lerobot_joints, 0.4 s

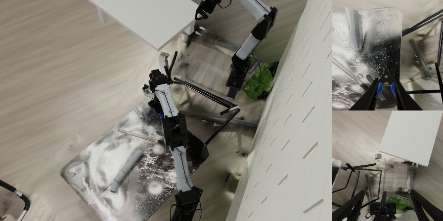R joints -13 76 98 -85 -5 -10, 268 -445 305, 47 -1 -88, -2 -100 0, 95. L joints -53 136 126 -78 0 -27, 284 26 73, 2 -2 -100, -44 -90 1, 35. Camera -65 780 1506, 19 -46 -87, -92 -39 0
{"right_j1.pos": -12.8, "right_j2.pos": 75.8, "right_j3.pos": 98.1, "right_j4.pos": -84.8, "right_j5.pos": -5.3, "right_j6.pos": -10.4, "right_grip.pos": 100, "left_j1.pos": -52.8, "left_j2.pos": 135.7, "left_j3.pos": 125.6, "left_j4.pos": -78.2, "left_j5.pos": -0.3, "left_j6.pos": -27.3, "left_grip.pos": 37}

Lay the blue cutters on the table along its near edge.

{"right_j1.pos": -12.8, "right_j2.pos": 75.8, "right_j3.pos": 98.1, "right_j4.pos": -84.8, "right_j5.pos": -5.3, "right_j6.pos": -10.4, "right_grip.pos": 100, "left_j1.pos": -52.7, "left_j2.pos": 136.2, "left_j3.pos": 127.2, "left_j4.pos": -81.6, "left_j5.pos": 0.3, "left_j6.pos": -27.7, "left_grip.pos": 0}
